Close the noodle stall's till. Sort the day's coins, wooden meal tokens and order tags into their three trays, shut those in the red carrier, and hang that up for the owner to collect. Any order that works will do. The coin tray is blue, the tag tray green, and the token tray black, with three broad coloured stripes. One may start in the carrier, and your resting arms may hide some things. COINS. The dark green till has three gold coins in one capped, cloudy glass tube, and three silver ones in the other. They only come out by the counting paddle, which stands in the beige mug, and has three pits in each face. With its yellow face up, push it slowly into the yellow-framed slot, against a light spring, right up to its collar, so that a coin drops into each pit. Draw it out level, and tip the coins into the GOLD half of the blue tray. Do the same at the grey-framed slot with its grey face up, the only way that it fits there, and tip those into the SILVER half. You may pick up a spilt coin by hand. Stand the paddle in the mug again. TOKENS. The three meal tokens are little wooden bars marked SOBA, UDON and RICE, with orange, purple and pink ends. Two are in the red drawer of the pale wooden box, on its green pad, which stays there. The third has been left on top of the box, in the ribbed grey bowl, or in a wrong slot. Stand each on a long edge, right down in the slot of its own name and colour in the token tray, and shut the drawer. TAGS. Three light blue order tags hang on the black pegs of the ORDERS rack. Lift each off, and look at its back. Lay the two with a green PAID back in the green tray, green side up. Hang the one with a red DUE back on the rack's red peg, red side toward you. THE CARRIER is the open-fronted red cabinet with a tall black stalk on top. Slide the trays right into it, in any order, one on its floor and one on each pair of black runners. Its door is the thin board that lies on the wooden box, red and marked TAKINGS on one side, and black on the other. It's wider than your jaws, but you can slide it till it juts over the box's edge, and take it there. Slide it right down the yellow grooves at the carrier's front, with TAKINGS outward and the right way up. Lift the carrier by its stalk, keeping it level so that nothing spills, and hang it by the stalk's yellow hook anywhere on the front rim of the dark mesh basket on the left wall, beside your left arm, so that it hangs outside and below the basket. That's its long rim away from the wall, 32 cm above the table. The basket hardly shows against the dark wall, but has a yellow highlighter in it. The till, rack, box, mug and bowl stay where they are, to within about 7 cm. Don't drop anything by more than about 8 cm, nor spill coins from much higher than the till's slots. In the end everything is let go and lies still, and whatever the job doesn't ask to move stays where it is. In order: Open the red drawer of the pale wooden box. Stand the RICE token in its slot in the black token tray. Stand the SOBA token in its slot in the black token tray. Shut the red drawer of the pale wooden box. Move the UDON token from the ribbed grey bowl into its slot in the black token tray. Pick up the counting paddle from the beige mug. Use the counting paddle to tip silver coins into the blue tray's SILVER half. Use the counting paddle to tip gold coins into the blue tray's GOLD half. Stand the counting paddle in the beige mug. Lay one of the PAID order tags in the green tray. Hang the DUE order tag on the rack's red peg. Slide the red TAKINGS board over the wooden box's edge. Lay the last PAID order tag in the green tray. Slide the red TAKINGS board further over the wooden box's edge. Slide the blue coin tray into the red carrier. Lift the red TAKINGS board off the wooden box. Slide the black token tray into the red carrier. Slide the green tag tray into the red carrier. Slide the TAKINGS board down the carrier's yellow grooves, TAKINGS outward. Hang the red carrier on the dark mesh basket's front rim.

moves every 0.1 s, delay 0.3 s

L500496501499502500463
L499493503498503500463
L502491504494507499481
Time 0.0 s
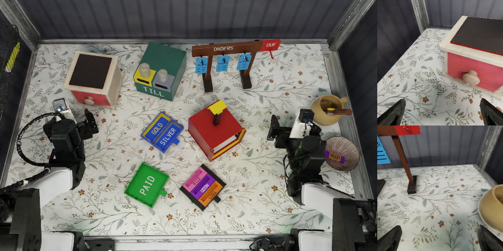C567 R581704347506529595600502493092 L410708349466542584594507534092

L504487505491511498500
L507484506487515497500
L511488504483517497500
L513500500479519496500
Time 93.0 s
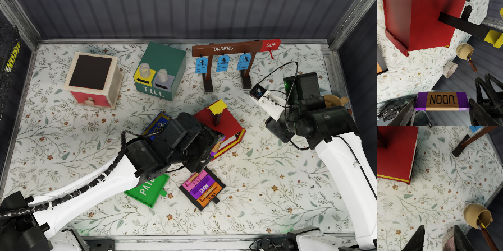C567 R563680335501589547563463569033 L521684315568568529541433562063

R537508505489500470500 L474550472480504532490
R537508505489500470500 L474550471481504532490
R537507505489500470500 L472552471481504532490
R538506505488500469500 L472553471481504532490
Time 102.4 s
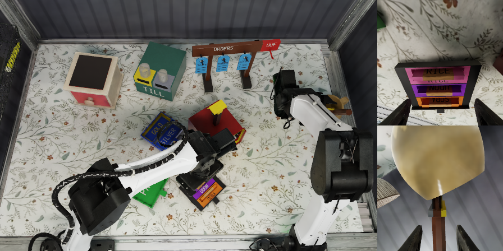C567 R614699349593535512506452588040 L512721300509599489574501567077

R510505499498499499500 L466453529516514504495
R509504499498499499500 L468454528515514504500
R506502499 L469462529516517504500
R503501498 L469468530517520504500
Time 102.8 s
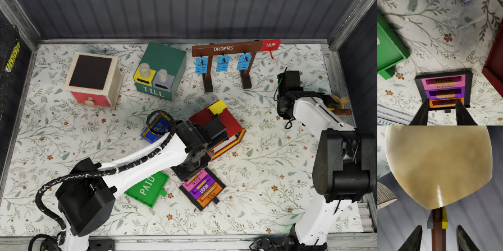C567 R617701350593535512506454588040 L503713307503600497581499559030

R501501498 L473476529518523503500
R501501497 L477481528518524502500
R501501497 L484485530519525501500
R501501496 L489487532519526499500
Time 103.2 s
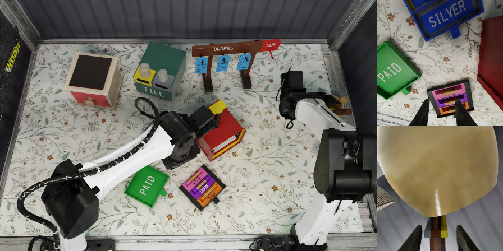C567 R619701350593534512505453588040 L494706314499600508589497545030

R501501497 L492487532519526497500
R501499498 L494486533520527496500
R501498499 L497484533520527495500
R500498500 L499484533520527495500
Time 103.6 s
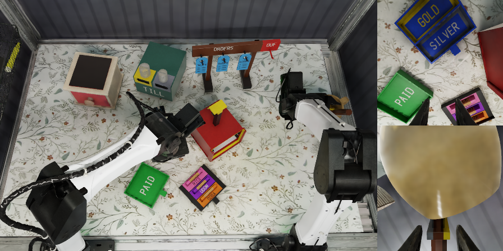C567 R619702350593534512505455589040 L488708320499598518597497523030

L500483534521527495500
L500483534521527495500
L500482534521527494500
L501480534521528494500
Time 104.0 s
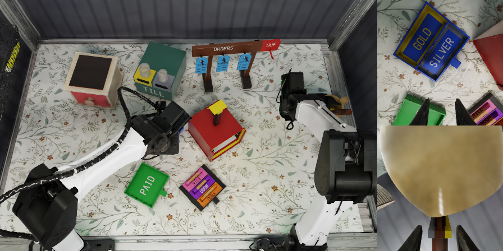C567 R619702350593534513505455589040 L484711326505596527600496497030

L502480534521528494500
L503479534522528494500
L504484532520527494500
L505487529518524495500
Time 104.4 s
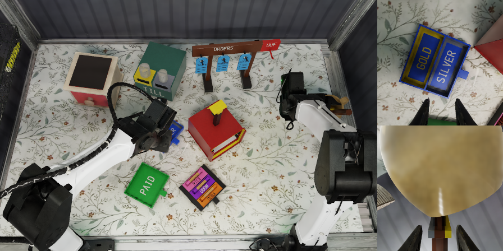C567 R619702350593534513505455589040 L480714332513593534596496473030

L507486525516520495500
L510490519513514495500
L510495514510510496500
L508498511508506496500
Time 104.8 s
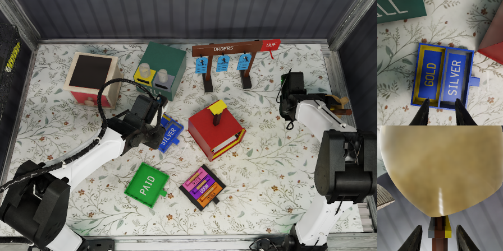C567 R619702350593534513505455589040 L477716338522590538588498453030

L507497510507504496500
L506493511507502495500
L506492511507501495500
L506494511507501496500
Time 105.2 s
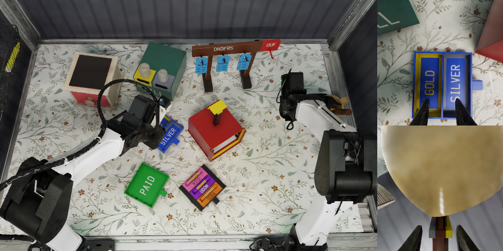C567 R619702350593534512505455589040 L478719340527588540582500443030

L506496510506501496500
L506494510506501496500
L506491510506501496500
L506488510506500496500
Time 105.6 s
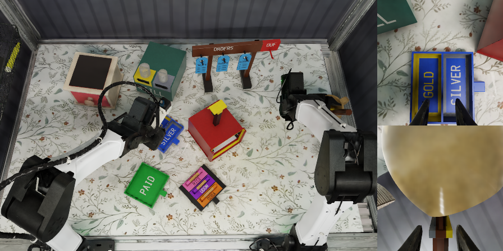C567 R619702349593534512505455589040 L478721340528587541582501442030

L506487510506500496500
L505487509506500496500
L505487509506500496500
L504489508505500496500
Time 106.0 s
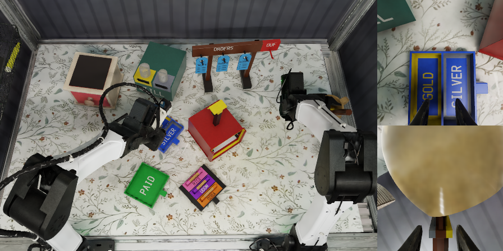C567 R619702350593534512505455589040 L478722340528587541581501442030

L503490505504500497500
L502491503503500498500
L501493502
L500493501
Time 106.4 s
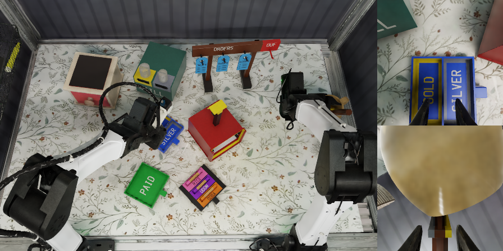C567 R619702350593534512505455589040 L479721342530585543581501442030

L500494501
L500496500
hold
hold
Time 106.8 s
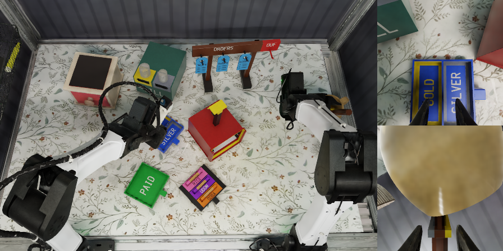C567 R619702350593534512505455589040 L480720342531584544581501442030

hold
hold
R500501500499500500460 L503505498
R501501500499500500460 L507509496
R500501500499500500483 L508514497
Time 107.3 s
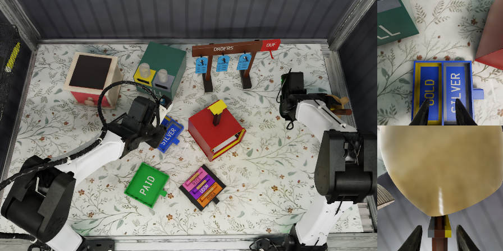C567 R619701350593534512505455589040 L480719342531584545581501442030

R500501499499500499484 L506518499
R500501499499500499484 L505521499
R501501499500500499484 L504524499
R502494500500501502490 L503524499
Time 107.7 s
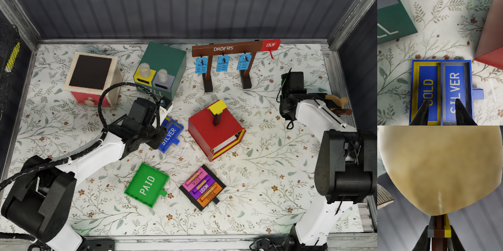C567 R619701350593534512505455589017 L480720342532583546581501442030

R502487501501501504490 L504521499
R505475500499501510490 L504516499
R509465498497500515490 L503513499
R513458493495500520490 L503512499498499502470
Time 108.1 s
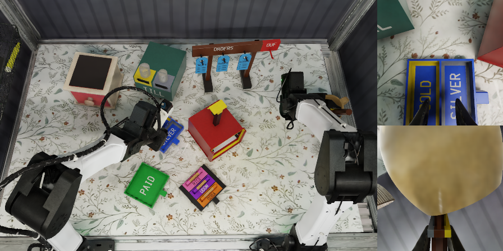C567 R619701350593535512505455589017 L481724342532583546581501442030

R515453489495500522490 L503512498498499502470
R514457488493499524490 L500512499497500502489
R512465487490498525490 L498511500
R508470485489497527490 L493505501499502501500
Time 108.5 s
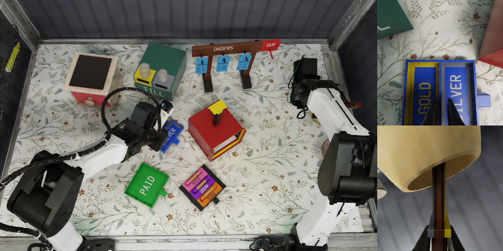C567 R621695352588546510511458590017 L481724342532582546581501442011

R504473485489497528490 L489500502499503501500
R483485485494497526490 L485501501499505501500
R464495483499498524490 L482502500499506501500
R453500482502499520490 L484502497498507501500
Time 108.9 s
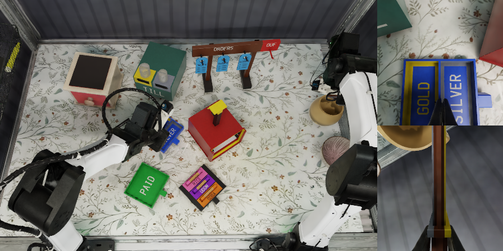C567 R628679352576564508523461589017 L481725342532583546581501442000

R447497484506503519490 L485500497499508501500
R448492483510506519490 L486497498500508501500
R453490482511508518490 L487496498500508500500
R454489482513509518490 L488496498500508500500
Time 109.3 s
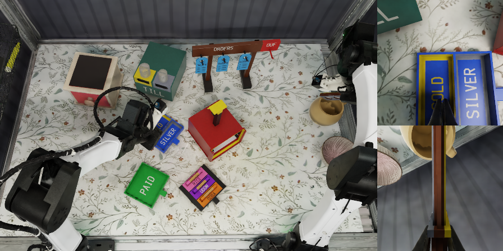C567 R622676350559581507530470590017 L475727343533583544580501440000

R452489483513509519490 L490496497499507500500
R458491485512508517490 L492497496499507500500
R456490489514508518490 L496497496499505500500
R454489491515509519490 L499496496500504500500
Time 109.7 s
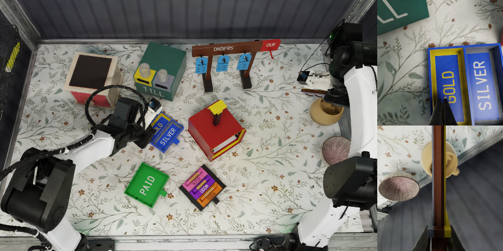C567 R610675348548587512539467586017 L471726344535583543577501436000

R461489493514508516490 L500496497500503500500
R458488494515508517490 L500496497500503500524
R457489493515509518490 L500496497499502500524
R459489494514508517490 L499496497499502500516
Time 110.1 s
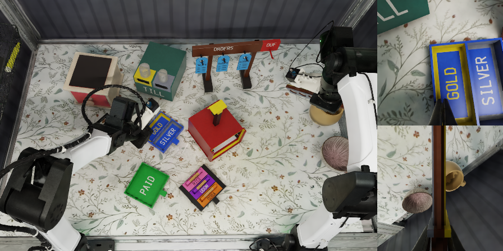C567 R596674345534592519551465579018 L469727344536584542575501434000

R456487495515508518490 L499499498
R454486495517509519490 L500503500
R459488495515508518490 L501505501
R456486496516508519490 L502493503501500499500
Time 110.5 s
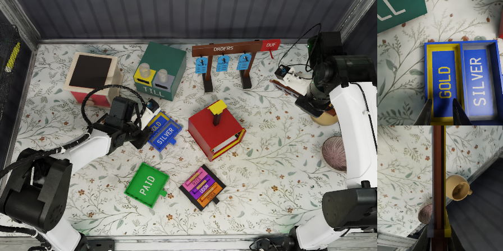C567 R584673343524594526561465571018 L469726344536584541574500433023

R455485498517509520490 L502481505502500499500
R459486498516508519490 L503477506
R457485498516508520490 L500467505503499498500
R456483499517509521490 L497462503503497496500
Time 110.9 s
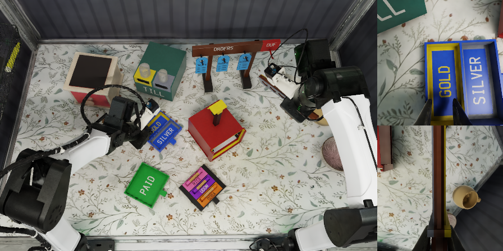C567 R572672340513593535570466563018 L469726343537584540573500432023

R460484500516508519490 L496467499501497496500
R461483500516508519490 L486476491502494494500
R464482502516509518490 L478485483502491491500
R463482502517510518490 L470492474502489489500
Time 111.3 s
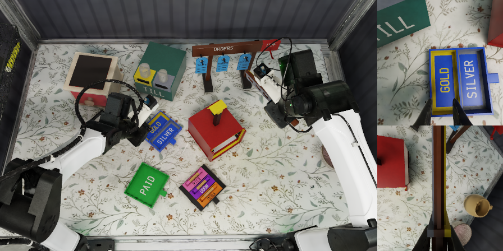C567 R560671338503590544578470555018 L468717343538582543574501433023

R472483503514508515490 L480495482502492491500
R473483504513509516490 L483490487505492490512
R470482505513509517490 L481487488506492488512
R464483503513509519490 L473486481506489487507
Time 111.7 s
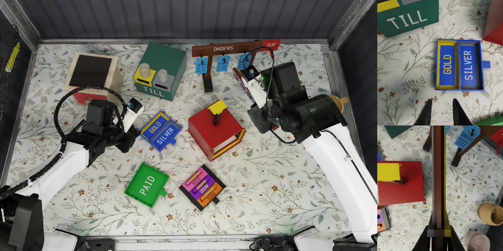C567 R548670337495585552584476548018 L460712336539579548579498439023

R469483502511507517490 L480486488506491489500
R469486505509507518490 L483486487506493489500
R466489506506508519490 L481489483504493488500
R459494506504508520490 L474490477503491487500
